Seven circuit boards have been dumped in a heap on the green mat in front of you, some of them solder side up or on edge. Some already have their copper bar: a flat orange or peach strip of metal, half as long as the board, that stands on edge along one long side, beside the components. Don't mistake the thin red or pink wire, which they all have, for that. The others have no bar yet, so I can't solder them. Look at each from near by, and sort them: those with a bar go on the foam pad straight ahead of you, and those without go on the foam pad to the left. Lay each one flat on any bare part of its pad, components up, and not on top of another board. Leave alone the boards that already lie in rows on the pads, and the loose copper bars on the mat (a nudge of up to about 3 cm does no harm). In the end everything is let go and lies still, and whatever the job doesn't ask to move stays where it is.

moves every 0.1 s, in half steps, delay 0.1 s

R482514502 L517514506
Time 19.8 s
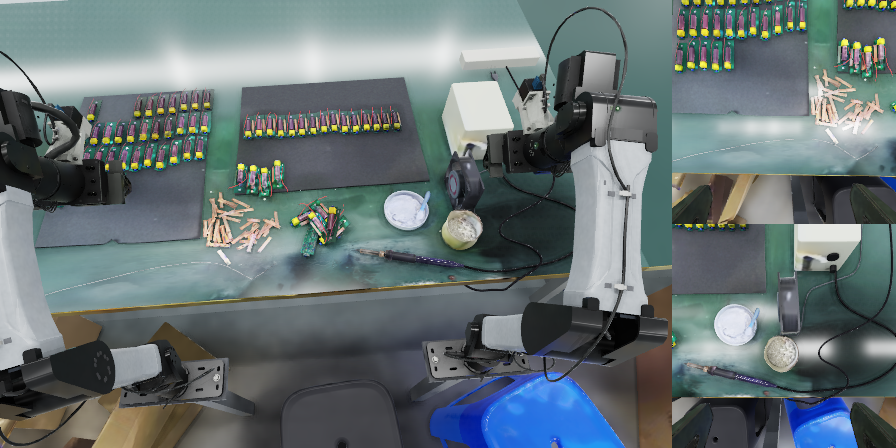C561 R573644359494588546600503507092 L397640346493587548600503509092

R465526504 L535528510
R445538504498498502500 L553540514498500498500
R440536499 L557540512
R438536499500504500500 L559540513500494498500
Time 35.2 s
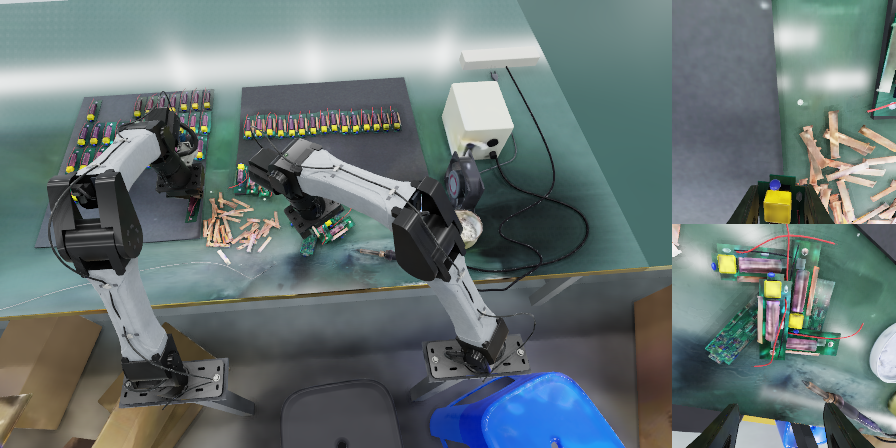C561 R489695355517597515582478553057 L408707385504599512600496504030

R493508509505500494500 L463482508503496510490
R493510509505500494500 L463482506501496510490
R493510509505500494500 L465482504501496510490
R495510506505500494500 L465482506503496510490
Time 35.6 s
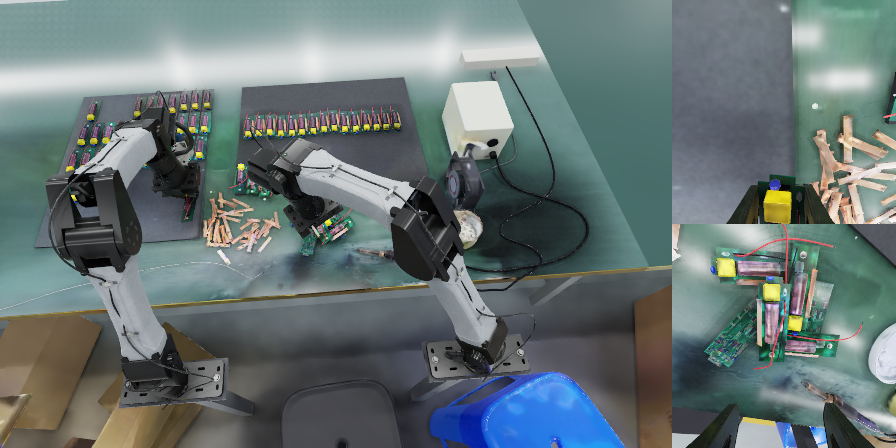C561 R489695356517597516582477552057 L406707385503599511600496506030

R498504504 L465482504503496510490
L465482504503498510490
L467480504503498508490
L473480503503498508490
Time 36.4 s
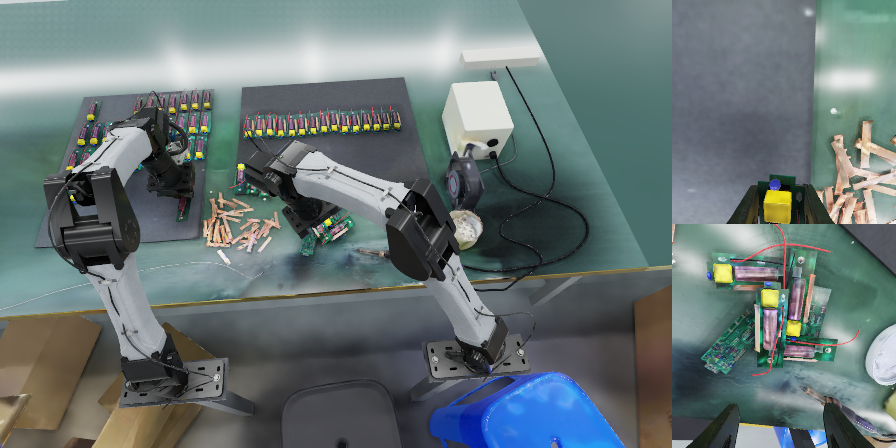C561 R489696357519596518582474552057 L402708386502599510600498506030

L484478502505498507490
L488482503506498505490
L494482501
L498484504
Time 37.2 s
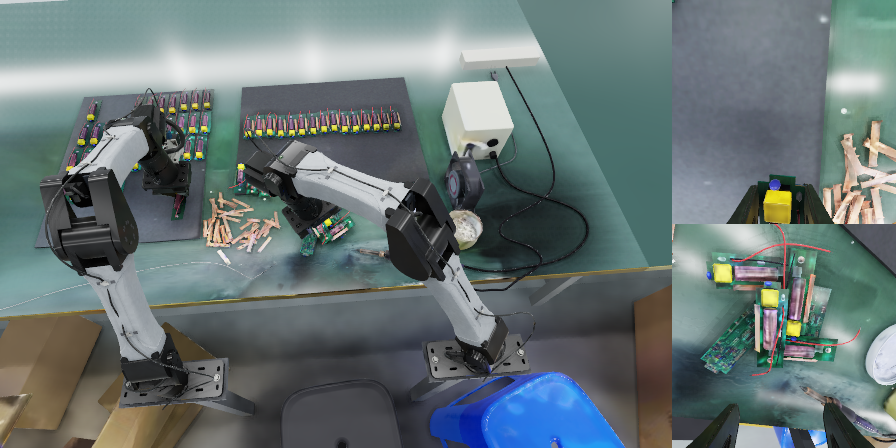C561 R489696357519596518582474552057 L400705386498599512600501507030

hold
L502504498
L502504498
L502504498
L502504498
L502504498
L502504498
L502504498
L502504498
L500504498
L500504498
L500504498
R486510519500500502492 L500522496496500500490
R472518539498502502492 L500542496
R466532553496506502489 L501554492494500499490
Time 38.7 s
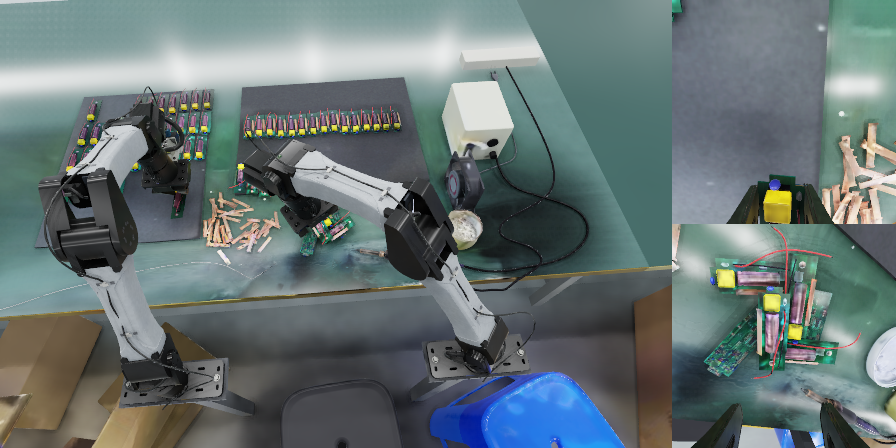C561 R486696359519597518582474552050 L400706387498599515600501507030

R470540555494508503492 L502562486490500499490
R480534552495508508495 L502560486490500499490
R483522546497508512500 L502560486488500499490
R491522531497506510500 L502554486490500499490
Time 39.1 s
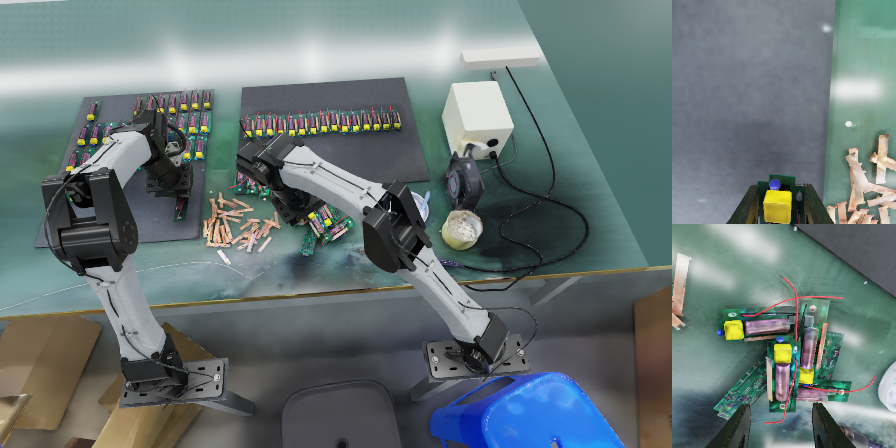C561 R481703367518597516585477548042 L400710387498599515600501507030

R496530522497502508500 L501548490492500499490
R501528510 L503540490492500499490
R510534503 L503538488492500499490
R514534500494500497500 L503540488492502499490
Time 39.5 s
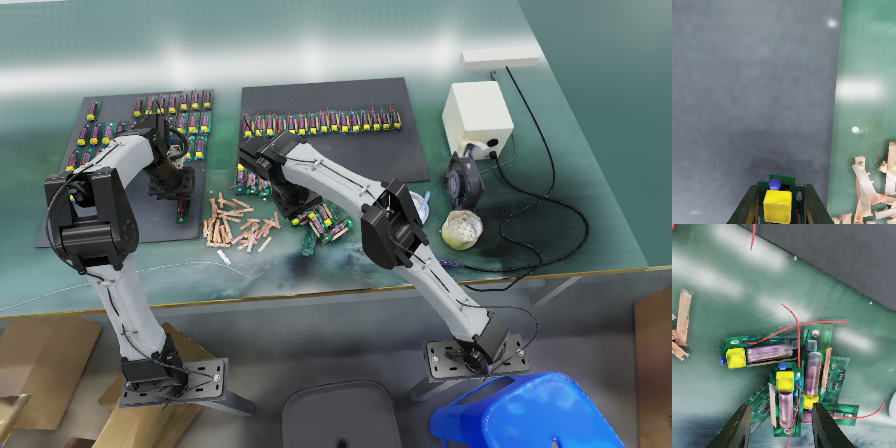C561 R479706370514598516586480546042 L400712387498599516600501507030

R514528500 L503538488490500499490
R514522502 L503534488490500499490
R512518501 L503532490492500499490
R514518502 L503530490492500499490
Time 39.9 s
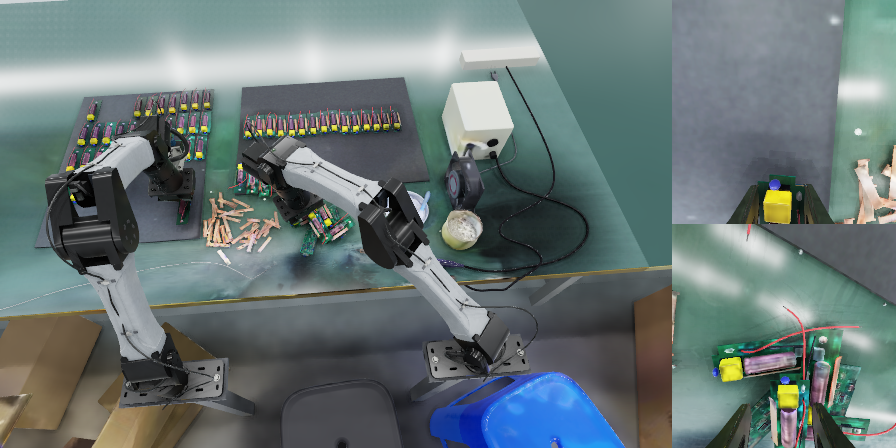C561 R480710370515598515586479546042 L400713387498599516600501507030

R514520502 L503530488492500499490
R514518502 L501532488490500499490
R512510501 L501528490492500499490
R512504501 L501518494
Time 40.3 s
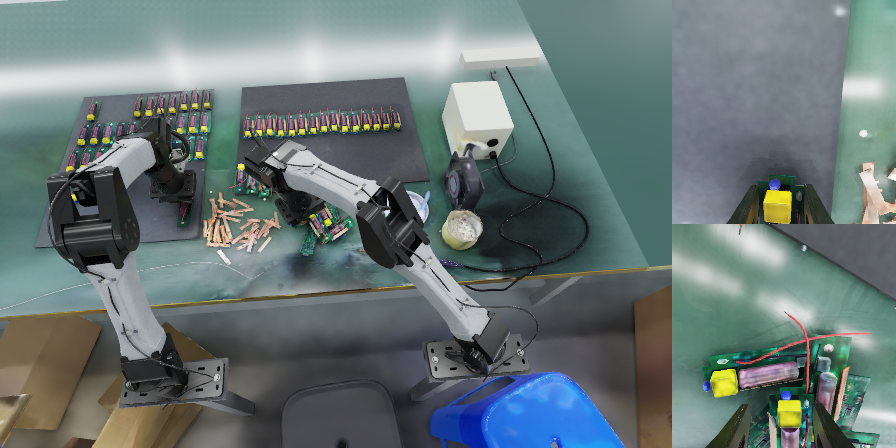C561 R480713371516598515586479546042 L400716387498599514600501507030

R510500501 L500504496
R510500501
R510498501
R510498499498498502490 L500500498500500500514
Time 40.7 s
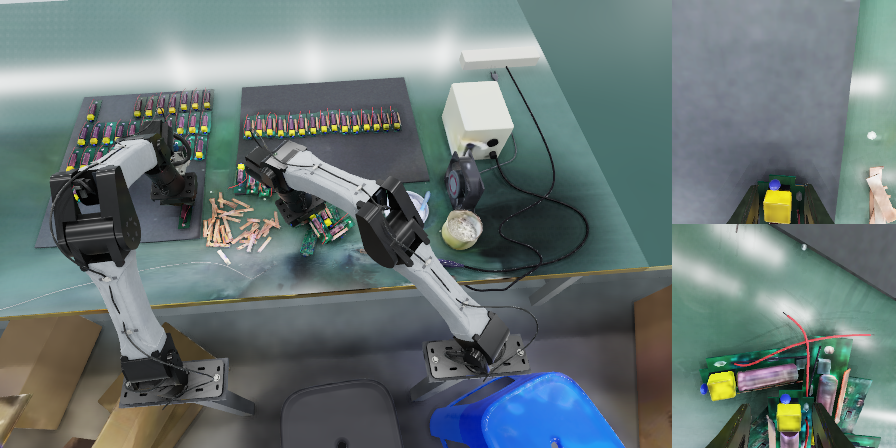C561 R481714371516598514586479547042 L400717386498599512600501507030

R508494501498498502490 L500500498500500500514
R504490498498500502495 L500500498500500500510
R498484500 L490500499
R496484504 L490502499
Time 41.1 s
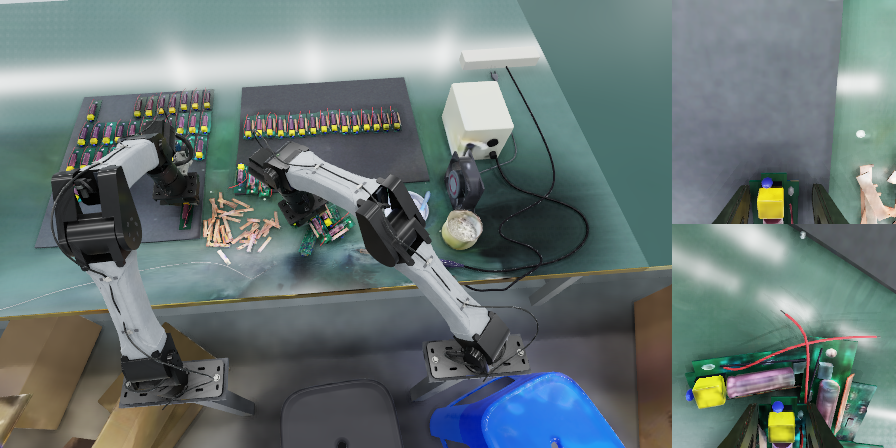C561 R482716371516598513586480547032 L401717386500599512600500506042

R496484504 L490500499
R496484504504500502475 L490500499
R496486504504500502475 L490500499
R498490502502500502479 L490500499
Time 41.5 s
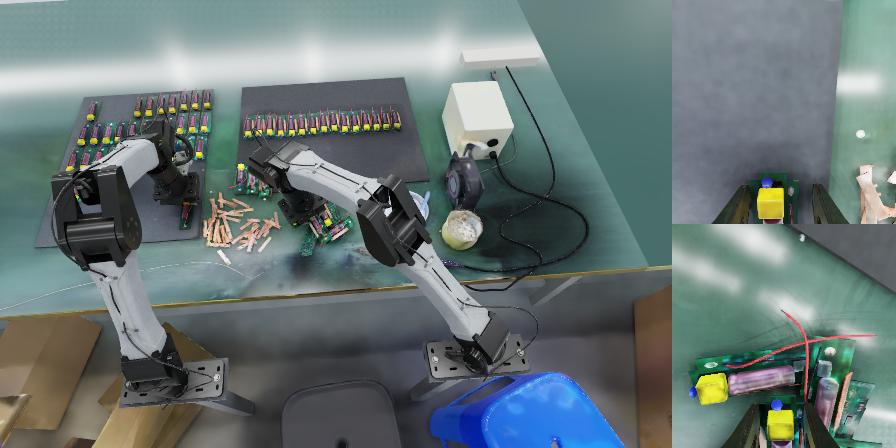C561 R482714371515598513586480547029 L401717386500599512600500506042

R498494502502500500479 L490500499
R498498502502500500479 L490500499
L490500499
L490500499
L490500499
L490500499
L490500499
L490500499
L490500499
L490500499
R502500502500500500514 L490500499
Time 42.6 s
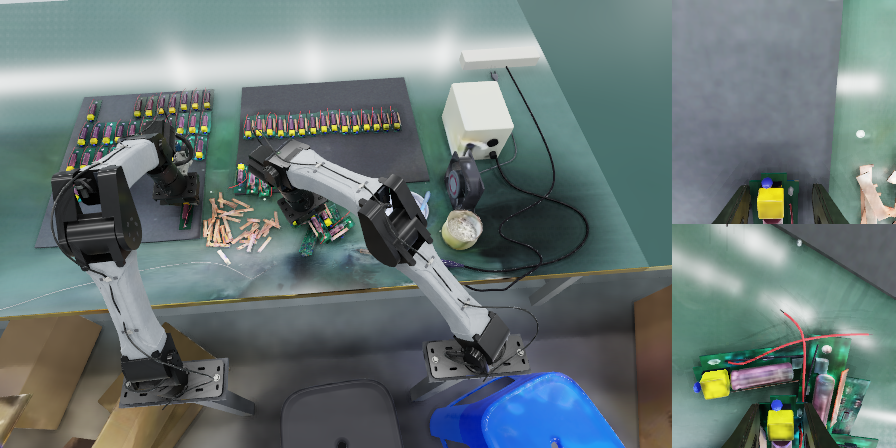C561 R482714371515598513586481547029 L401717386500599512600500506042

R502500502500500500507 L490500499
L490500499
L490500499
L490500499
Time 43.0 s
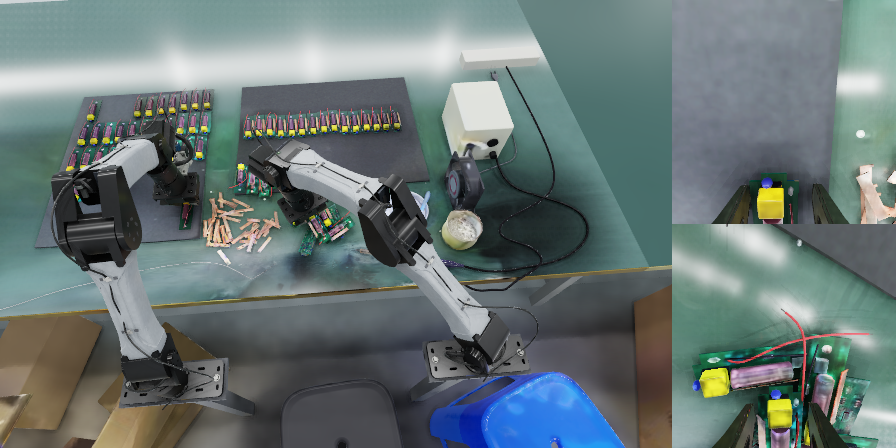C561 R482714371515598513586481547036 L401717386500599512600500506042

L490500499
L490500499
R500502500 L490500499
R502504498 L490500499
R502506498 L490500499
R504510496 L490500499
R506510497 L490500499
R509510493 L490500499
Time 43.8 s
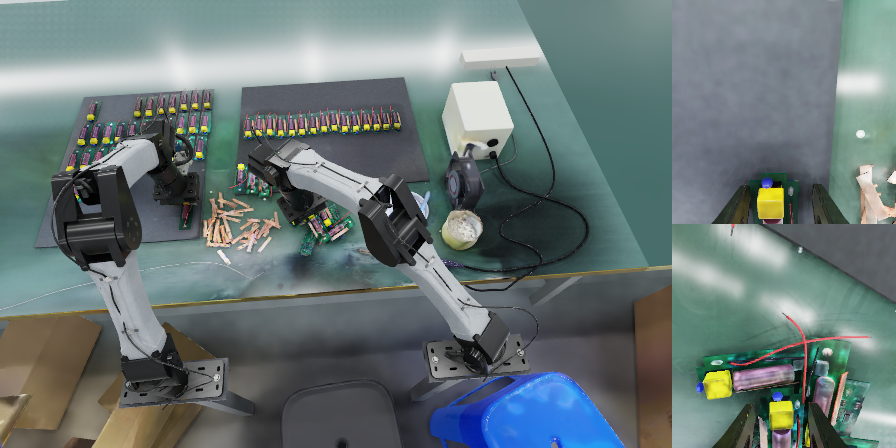C561 R481713371513598515586481547036 L401717386500599512600500506042

R511512493496500496480 L490500499
R511512493496500496480 L490500499
R509512493496500496491 L490500499
R509510495 L490500499
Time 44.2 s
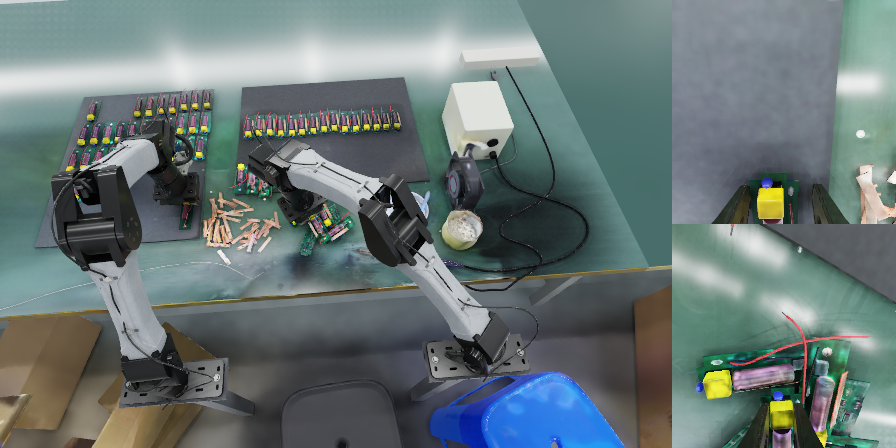C561 R481714371514598514586481547017 L401717386500599512600500506042

R506508497 L490500499
R504506496 L490500499
R502504498 L490500499
L490500499
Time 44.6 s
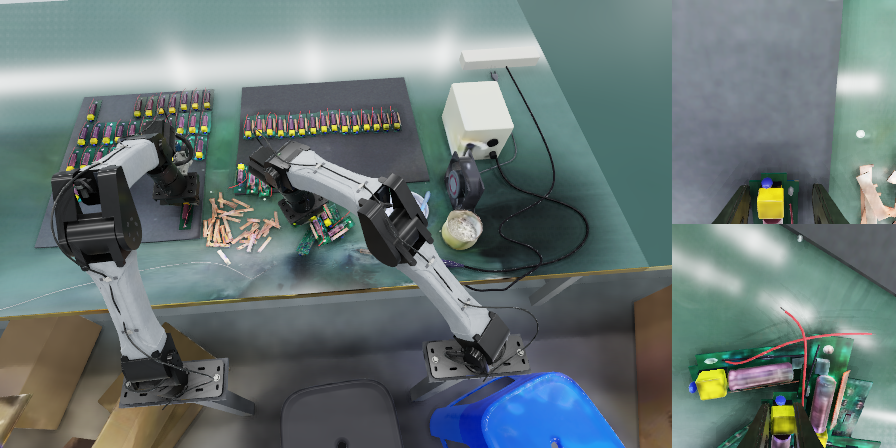C561 R482715371515598513586480547017 L401717386500599512600500506042

L490500499
L490500499
L490500499
L490500499
L490500499
L490502499
R500502500500500500490 L490500499
R500502500500500500490 L490500499
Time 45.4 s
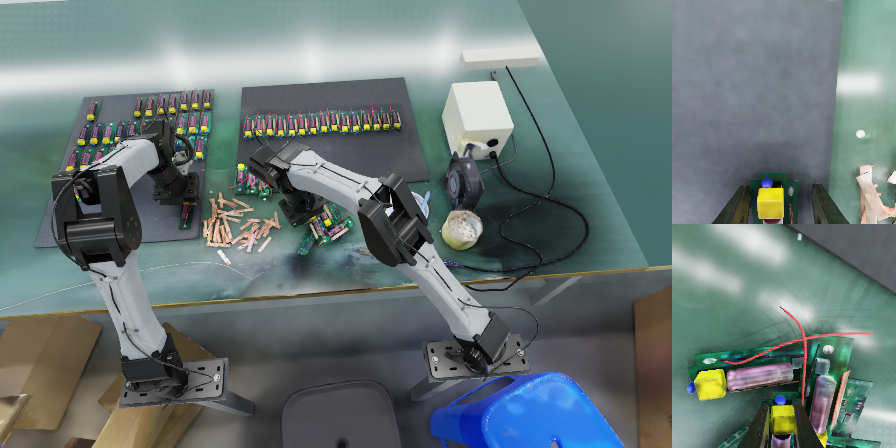C561 R482715371515598513586480547015 L401717386500599512600500506042

R500500500500500500492 L490500499
R500500500500500500492 L490500499
R500500500500500500492 L490500499
L490500499
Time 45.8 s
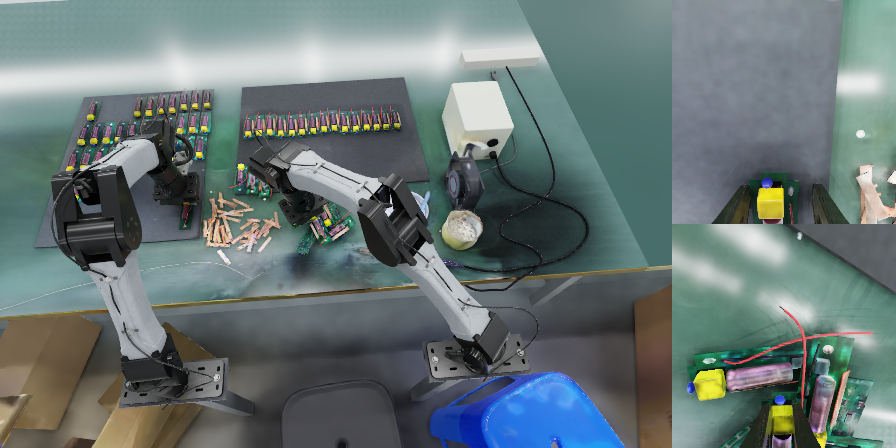C561 R482715371515598513586480547015 L401717386500599512600500506042

L490500499
L490500499
L490500499
L490500499
L490500499
L490500499
L490500499
R498478498 L490478497
R498456498 L490456497
R497436506 L496434498
R490424519507500507490 L501412508506500503500
R508438535507502507490 L526402521516502504505
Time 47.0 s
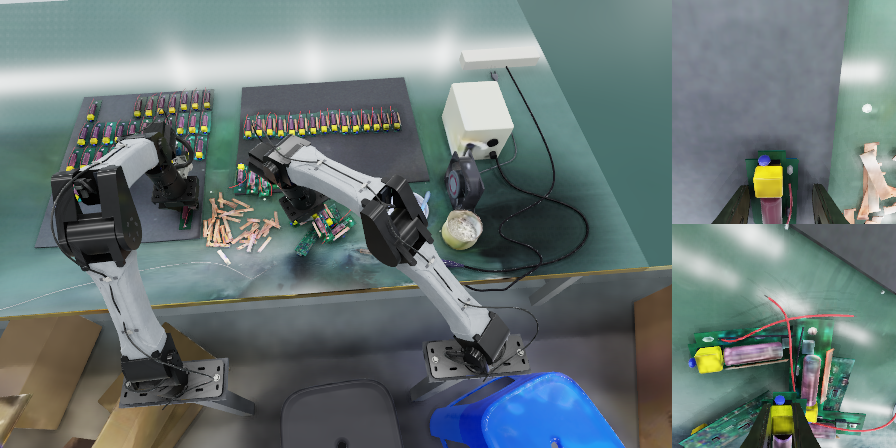C561 R484707370517598512586479547015 L402716381501600503600499506042

R525452551505502507490 L550400524520504504505
R525474543 L546416521520504504500
R525480545506502505490 L556432518518504502500
R526492541504500504490 L563442511514504502500
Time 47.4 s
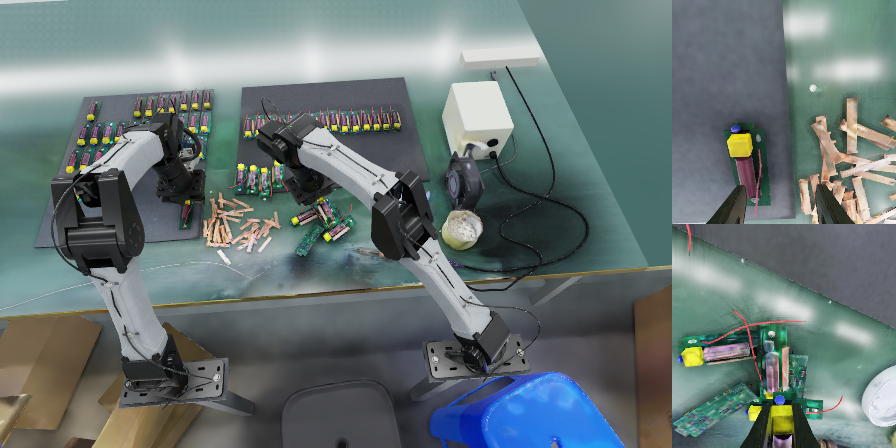C561 R489701377515598513588481544015 L410709381500600507600500502047

R532492542504500504490 L574446504514504502500
R523490529 L558450502512502499500
R527486531504502504490 L557454496510502499507
R526482535505502507490 L563460493510504499507
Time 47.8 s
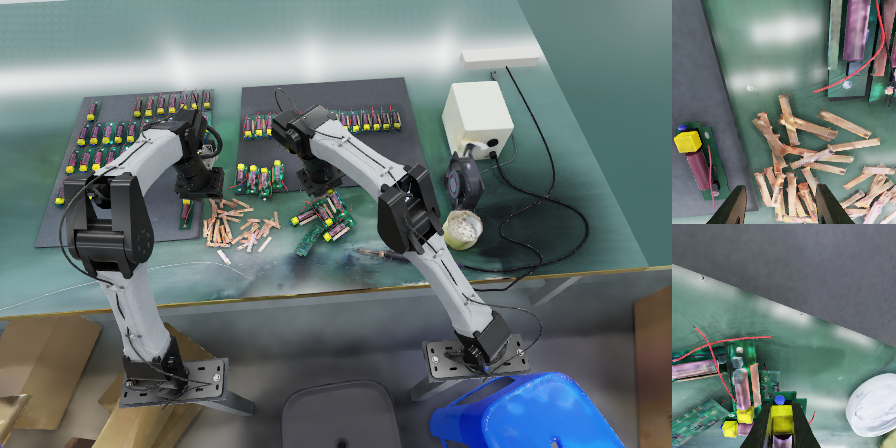C561 R494702383515598513588481543015 L421706382500600509600500497050

R532484540505502509490 L574462488508506499500
R527484531503502506490 L563464491508506499500
R527486529503502506490 L563462493510508499500
R525486533505502509490 L567462491510510499500
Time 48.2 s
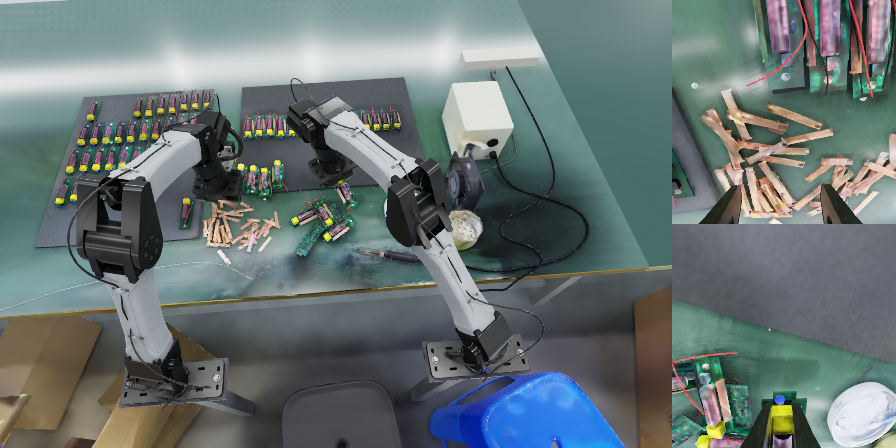C561 R499702389513598515590482540014 L431705380501600509600500491053

R528486537505504511490 L576460488510512497500
R521486526503504508490 L561462493508510497500
R523486529503504510490 L561462493508510497500
R523488533505504513490 L569460494511514495500
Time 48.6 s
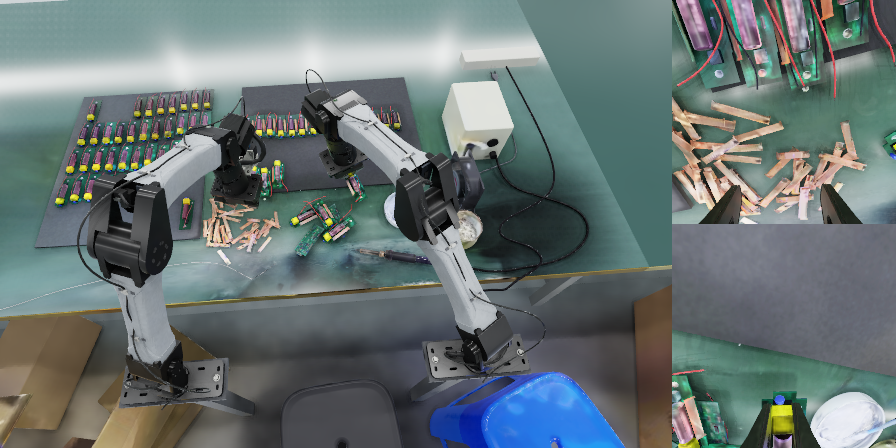C561 R505702395512598517591482537014 L442705377501600509598500482053

R526488537505506513490 L581458497511516495500
R521486526503504510490 L568458499511514495500
R521486530505506513490 L570456506511516493500
R518486534506506515490 L576458506511520493500
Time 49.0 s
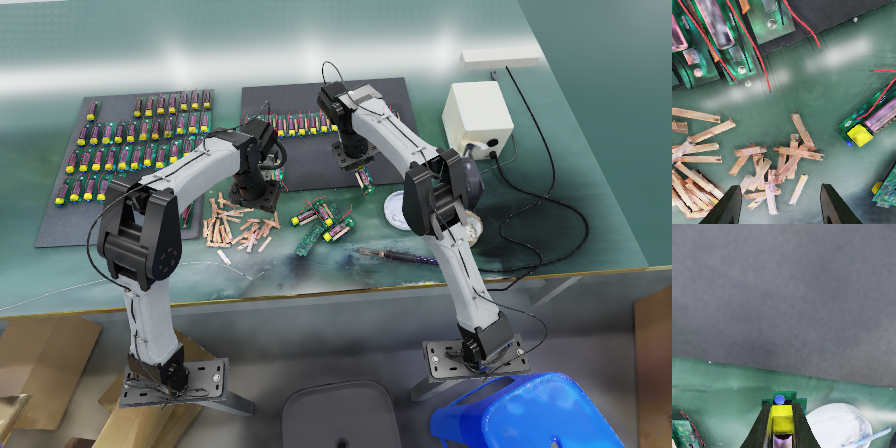C561 R511702401510598519593485532014 L454704373503600509596500471053

R524488537506508517490 L588462504511524493500
R517488526503506512490 L568472503509520493500
R519488528505506513490 L568480499505524494500
R518488534506508515490 L576482500505532494500
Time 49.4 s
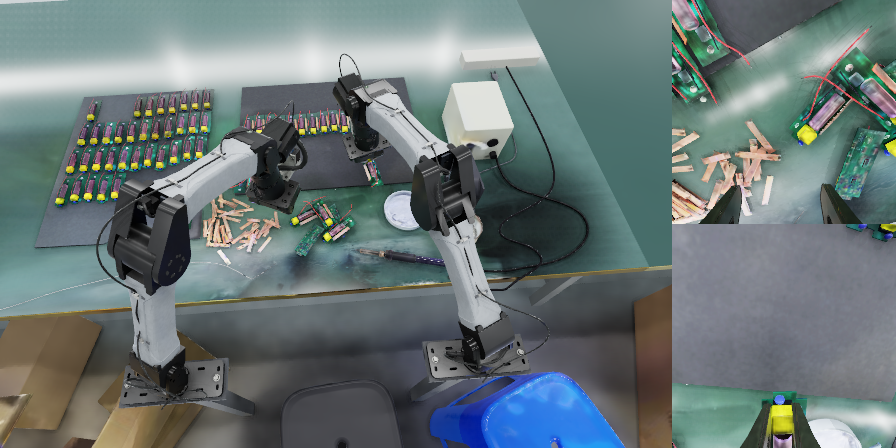C561 R517702407507598521595487527014 L465701372505599512592500462053

R514488534508506517490 L572480504505532492500
R520490534506510517490 L583478495505540492500
R526492537506512517490 L585476493505544492500
R524492539508512519490 L589476496505548490500
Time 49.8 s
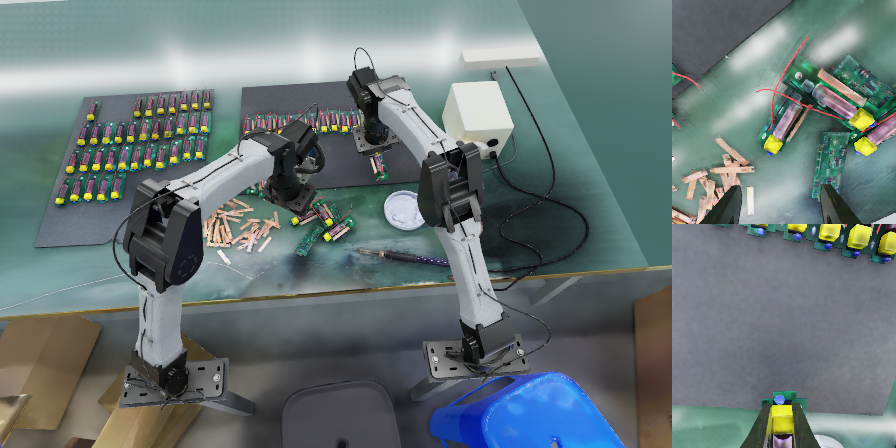C561 R522702413503597525598492521014 L476700371508599511584499446053

R520494538510512519490 L587478494505550490500
R517498530506512517490 L577480496505546490500
R513496524504510517490 L569478496505544490500
R507492525506510517490 L563478497503540490500
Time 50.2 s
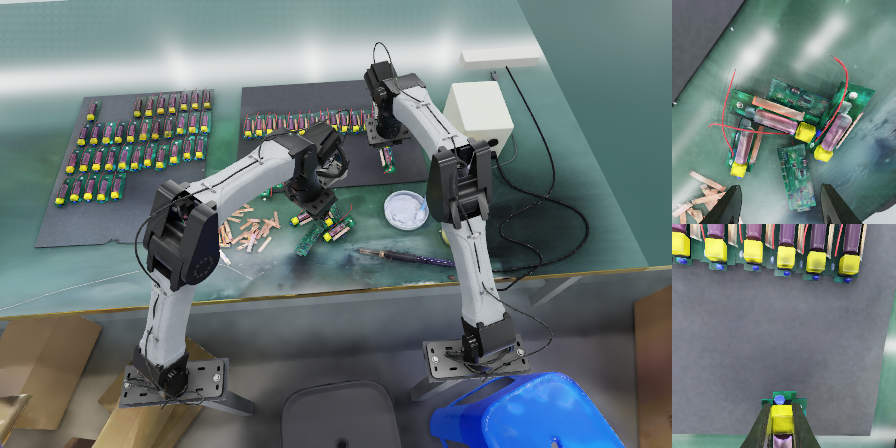C561 R528703420500595530599496514014 L487700369512599510569499428053

R508494523504510517490 L559478496503536492500
R500496514503506512490 L544480499503526492500
R498498514501506512490 L542482499503522492500
R496498514503504510490 L538482498503520492500
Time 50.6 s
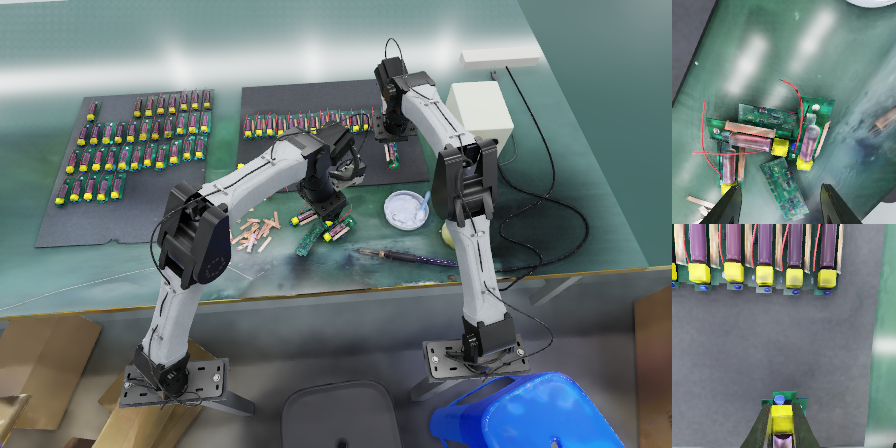C561 R530702423498595532599499510014 L493700368514599508560498420053

R494498515503504510490 L536482500503518492500
R496500516501504510490 L534482498503516492500
R494500515501504510490 L534480500503514492500
R494500517501502508490 L534480500501512492500
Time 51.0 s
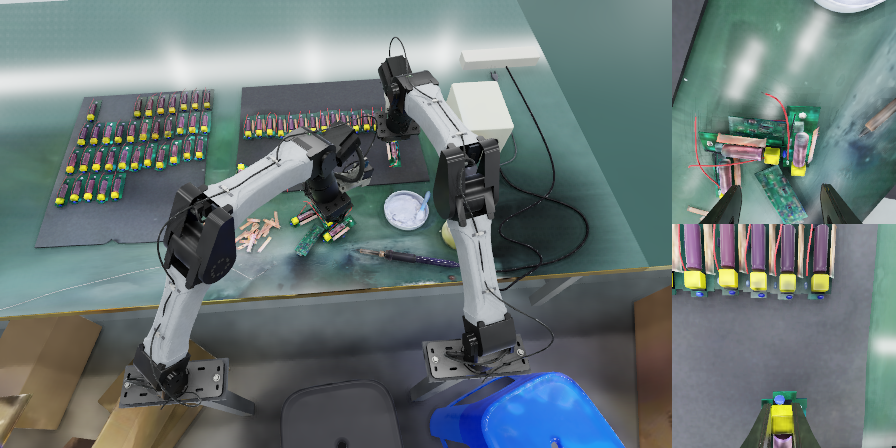C561 R532701424496594533600501509014 L496699368515599508554498416053

R493506513501502508490 L534482500501510492500
R491512511499502508490 L534482498501510492500
R487516509497500508490 L530484497501508492500
R487516507497500506490 L526482499503506492500
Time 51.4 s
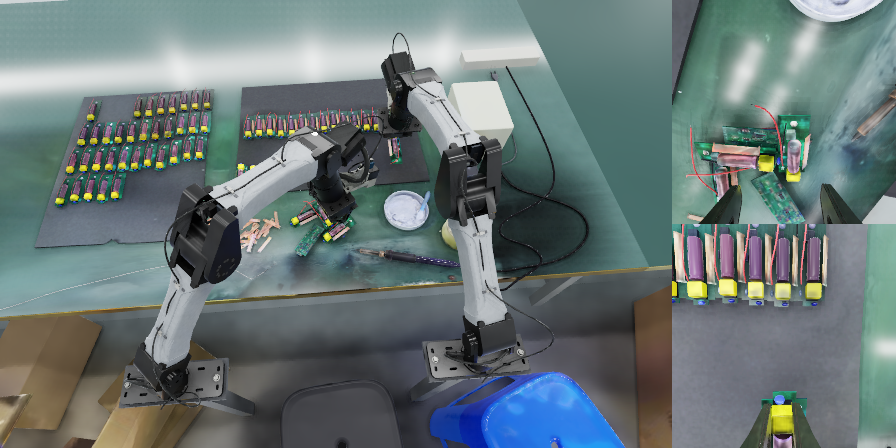C561 R532700425496594534600501508014 L499699367516599507551498414053

R487516507497500506490 L520482500503504492500
R487516507497502506490 L518482502501504492500
R489516505 L518482504503504492500
R492514501 L518482504503504492500
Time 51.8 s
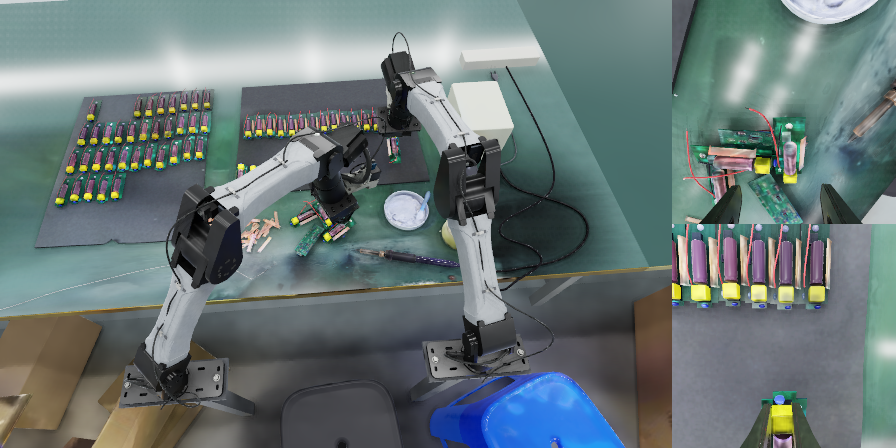C561 R532701426495594534600503508014 L499699367516598507550498414053

R496508500 L514486502501504494500
L512490501
L506496499
L500502496
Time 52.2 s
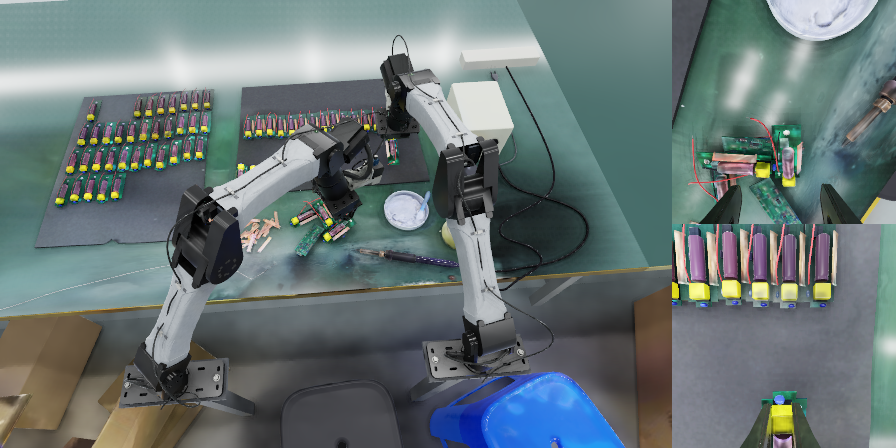C561 R531702426494594533600504508014 L502697368520598508549497413053

L498504498
hold
hold
hold
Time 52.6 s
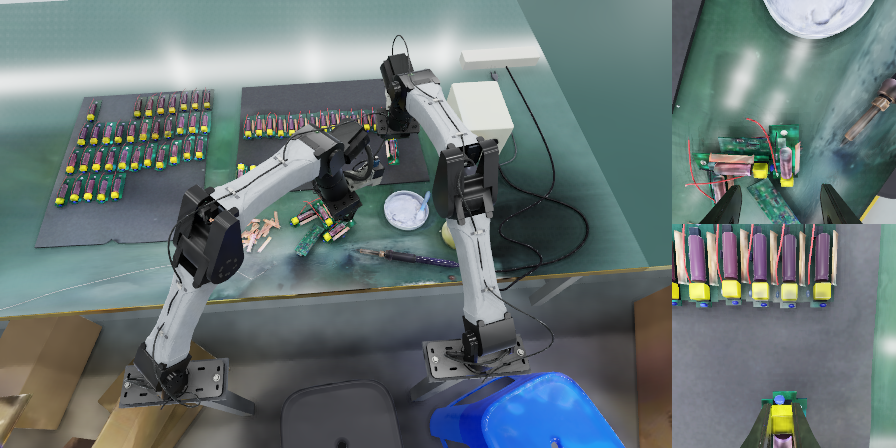C561 R531702426494594533600504508014 L502697367519598507549496413053

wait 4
R500512502 L498502498507498493500
R500526502 L496504496512498485500
R500538498 L486516482513498475500
R504552486492498497490 L482508480518496466500
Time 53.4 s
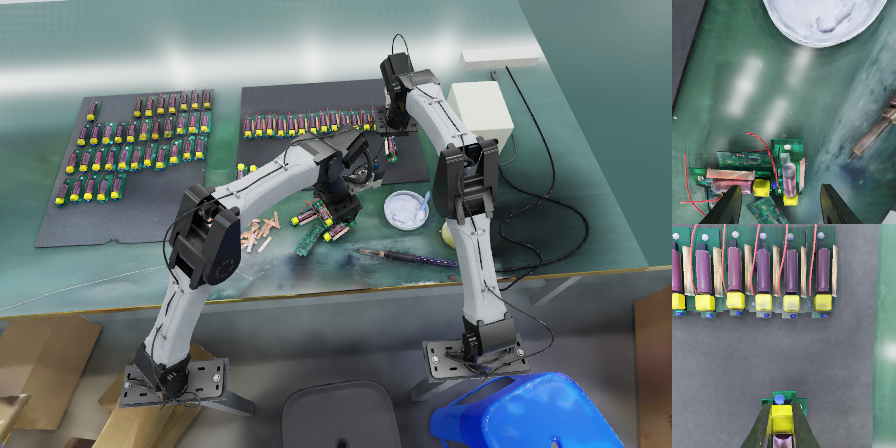C561 R530703428493593536600505508014 L503703368526596512548498412053

R504550482492500497490 L484500480521496460500
R504546486494500499490 L484502480519496458500
R506544485494500499490 L485508486517494460500
R504536484 L487512487515494459500
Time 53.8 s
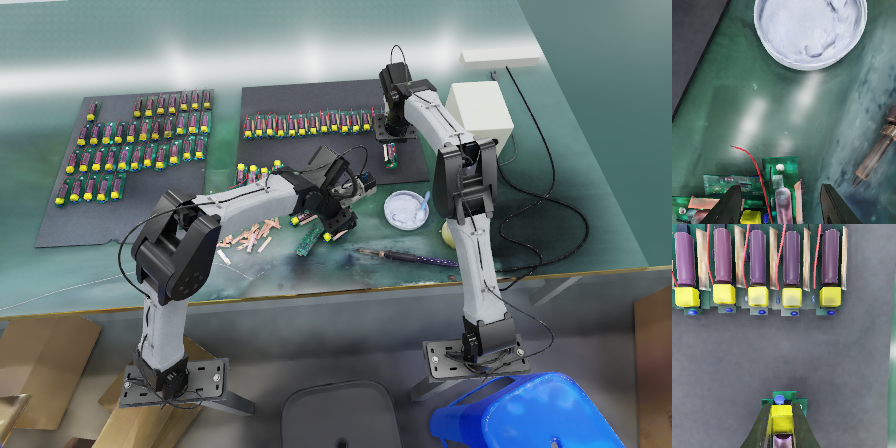C561 R530709428493593535600505508014 L505705368546585526547501412053

R504532484494500497490 L493512489507494469500
R504528486 L495512489500494480500
R503520488 L500508498497494488500
R504522486 L504514502497494492500
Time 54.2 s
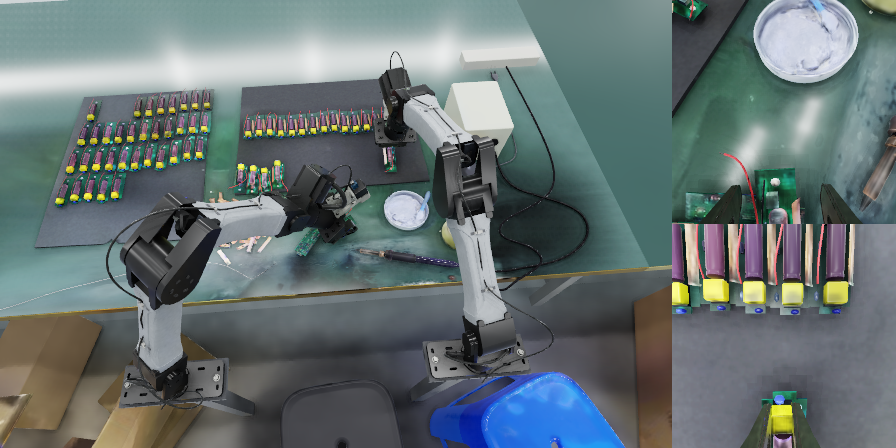C561 R530711427493593535600505508014 L507707368559574532547501412053

R504520484494500499490 L502526500494494497500
R506518487 L502536500492494499500
R504518484494500499490 L504532502494496499500
R504516486 L507518509
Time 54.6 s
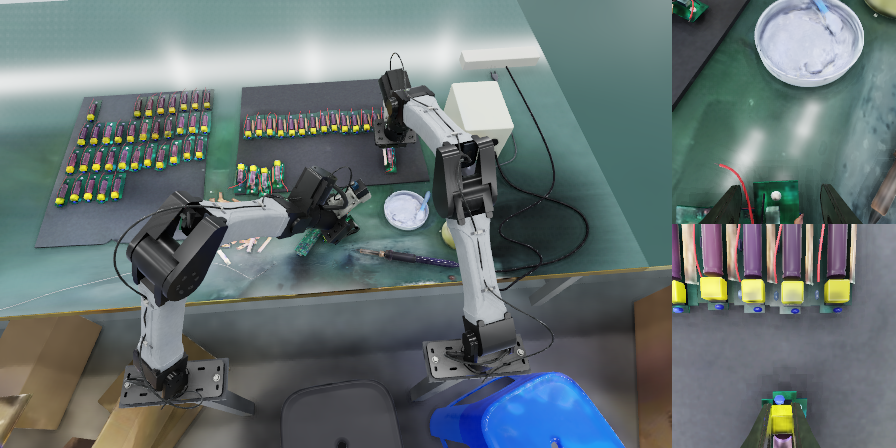C561 R531712427493593535600505508014 L508711369559574532548499412053

R503510490 L507506509
R503502494 L503500506
R500500496 L502498504
R500500496 L502498504
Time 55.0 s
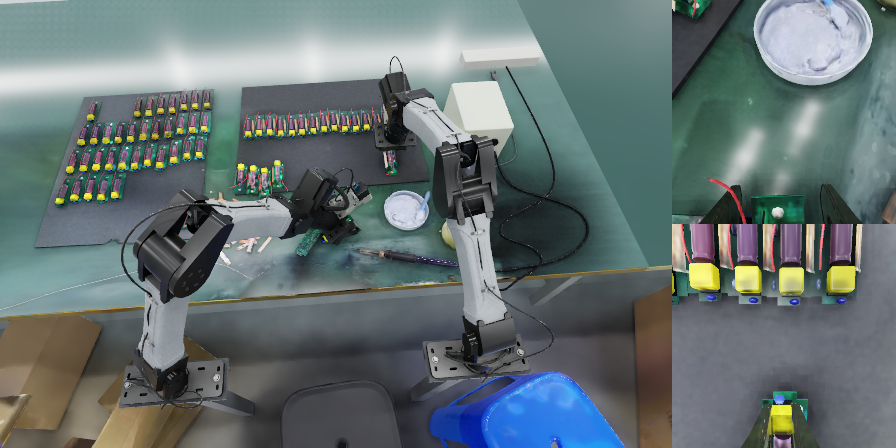C561 R531714426493594533600504508014 L508712370559574532548499413053

R500498498500500500530 L502498504498496498484
R500498498500500500530 L502498504498496498484
R500494500500500500520 L502498504498496498492
R500490504
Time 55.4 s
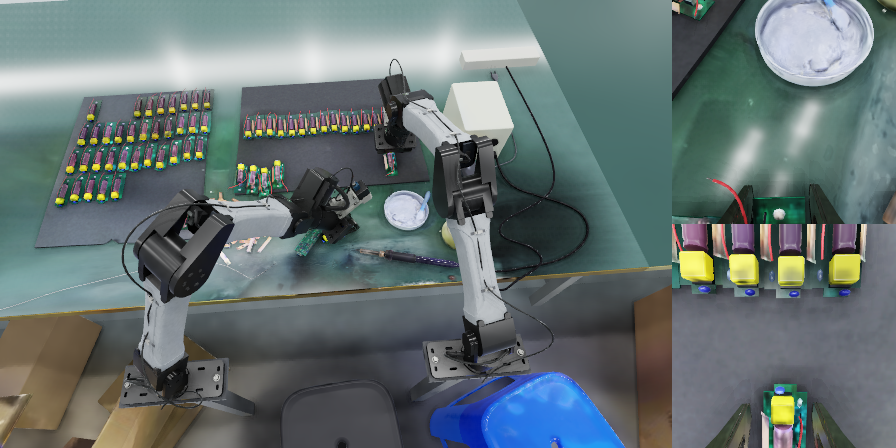C561 R531715425494595532600504507042 L509712370559574532549498413038

R500488504
R500488504
R499488506
R497488506 L498500500502500500480
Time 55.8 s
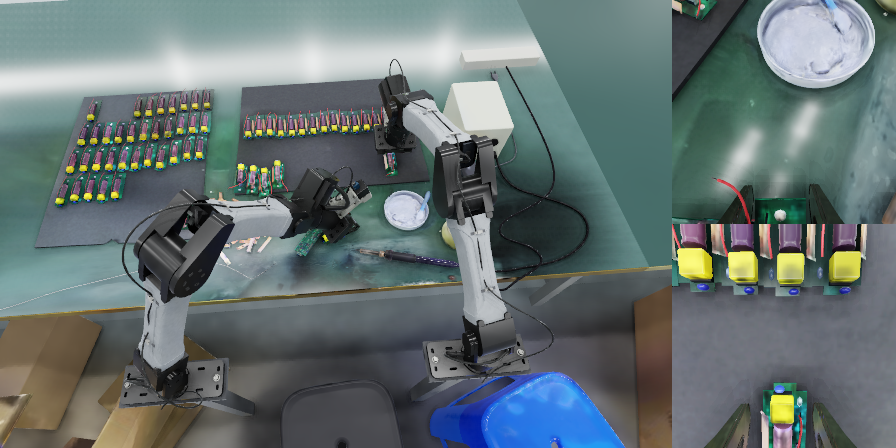C561 R531716425494595532600504507043 L509712370559574532550497414038

R497488506 L498500500502500500480
R499488508 L498502500500500500489
R499490506 L496502498500500502489
R498492504 L496502498500500502489
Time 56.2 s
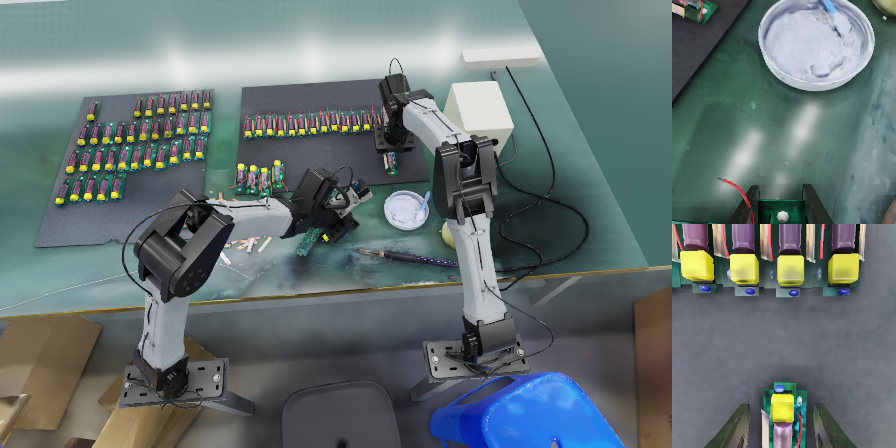C561 R531715425493594532600504508043 L509712370560573532550498413029

R500476500 L501482490
R500454498 L506464481
R499434494 L513436473
R499424490 L519408472
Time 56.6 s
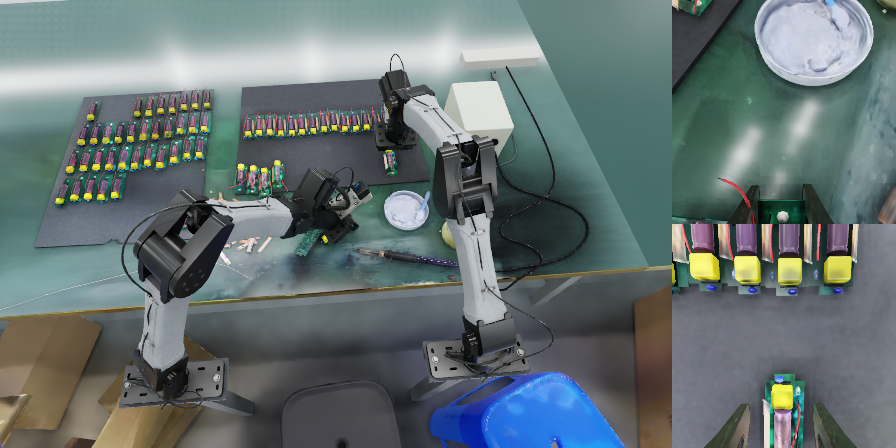C561 R531712424494595530600504507043 L509712368558576530550497413029

R499422470506498505507 L514394498507494493490
R499422458507498509507 L507388527511490489490
R499438437503496510508 L486408555509484491490
R498464427497496512505 L470430569507480495490
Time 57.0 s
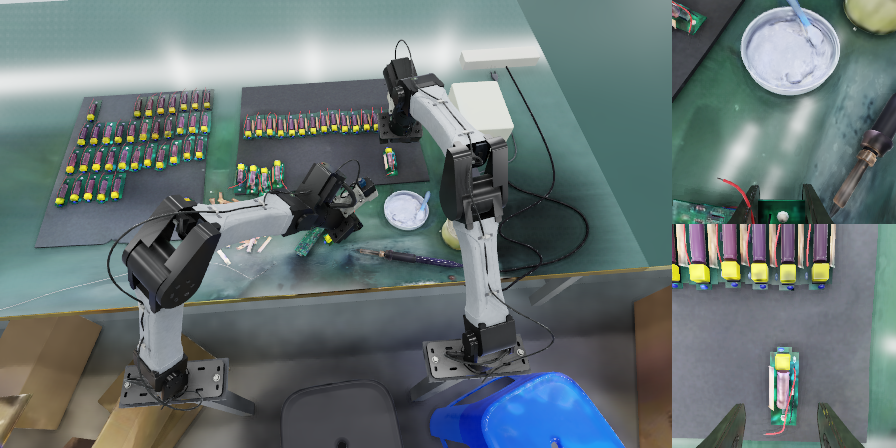C561 R532697419491594534599506508051 L511702366558576530551495414029

R497492439493496509500 L467444565506482497490
R496502443493496511505 L462458570504480496490
R494504443493496513505 L460470572502480498490
R495498437492496515500 L455480584500478498490
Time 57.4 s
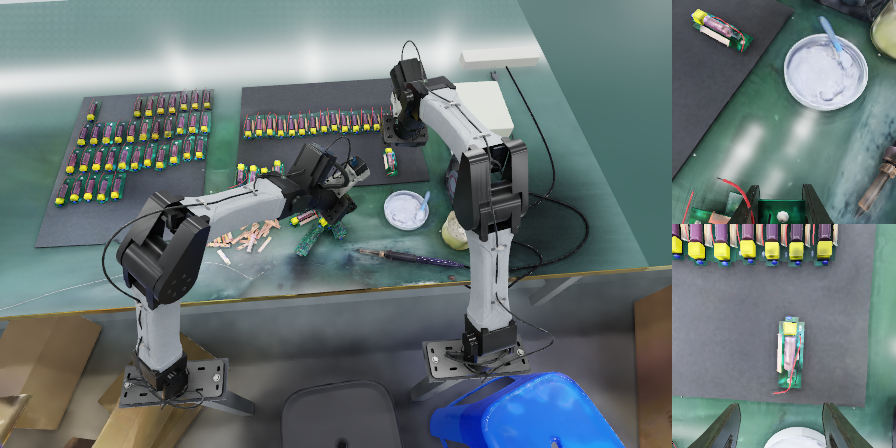C561 R532695410486594532599512510057 L506696377556575536558496419029

R495494455494496513500 L463492562500482500490
R493494453494494515500 L463502558498480502490
R494498445492494517500 L461502562496476502490
R499500437490494519500 L457496576498470500490
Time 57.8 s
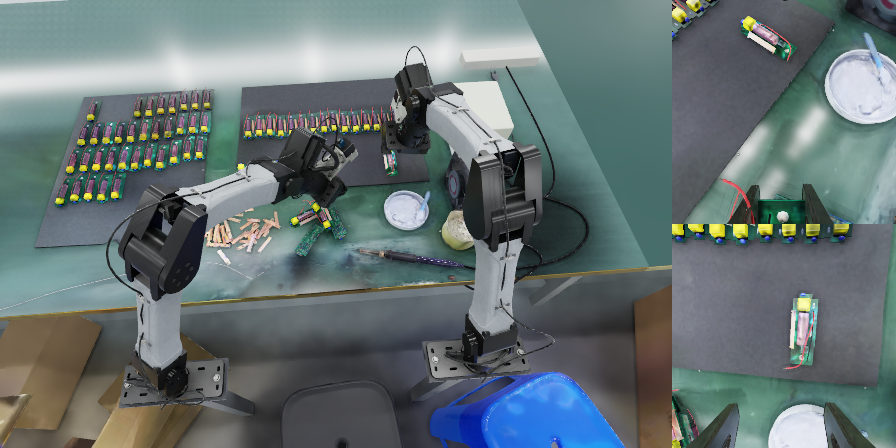C561 R530692403478593530597519512057 L500696387552575540566495425029

R497494433491492525500 L446498585496462500490
R496492429491490531500 L444502584496456502490
R495496439491490525500 L457502564496464502490
R490496441491486529500 L459506562496460502490
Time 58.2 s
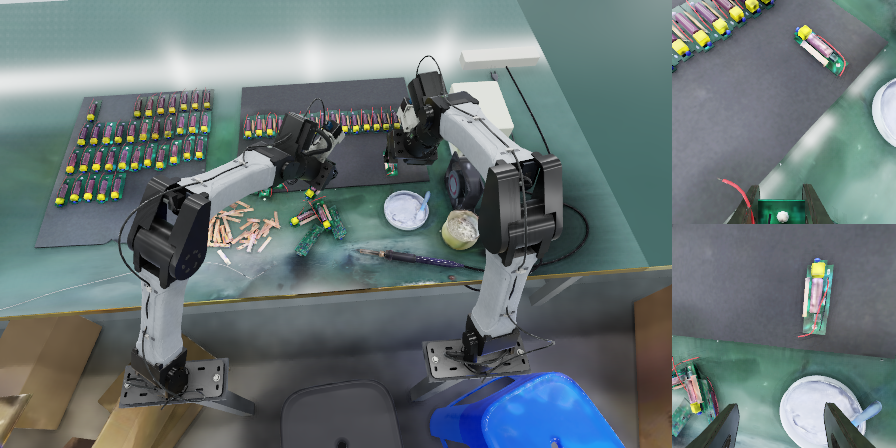C561 R530689395468591527595530512057 L494696398545576547577493436029

R489498436490484533500 L457506566494454501490
R489498432490482537500 L452508571494448501490
R489494436490482537500 L448510569494442501490
R484494442492482535500 L449510563494442501490
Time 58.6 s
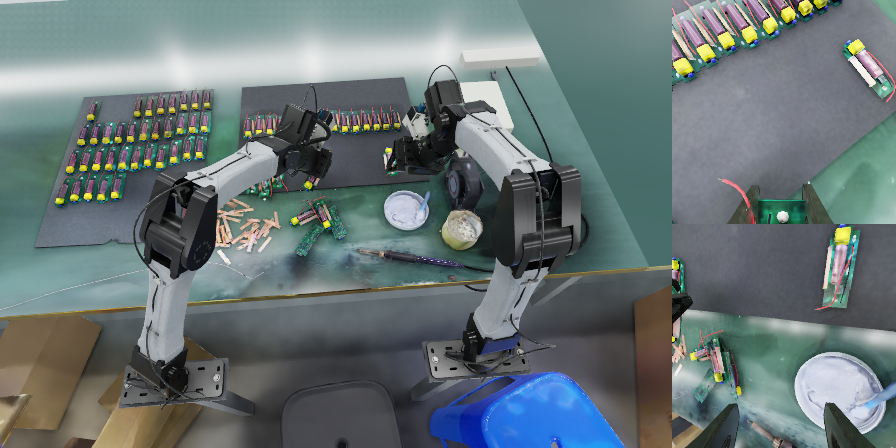C561 R530687386451585521587546515057 L488699408533579552590491456029

R486496444492484533500 L453508557494440501490
R488500444493484531500 L456506552496444502490
R489498451493486527500 L458504550498446502490
R490502463494488519500 L466502536500460502490
